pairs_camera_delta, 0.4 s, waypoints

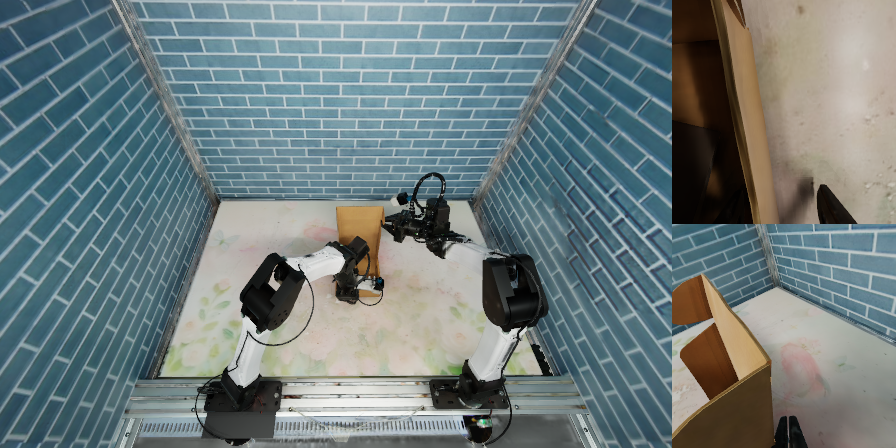R 146 -8 911, -87 -17 46, 48 -51 72, 0. L 56 243 930, 23 67 71, -7 74 -67, 44. Camera 888, 1 -64 -77

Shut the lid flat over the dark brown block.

R: position x=-9 y=+13 z=-18 rotation rx=+1.1 ry=+0.9 rz=-1.7 | L: position x=-2 y=+11 z=+8 rotation rx=-0.8 ry=-0.9 rz=+0.6 grip=+1
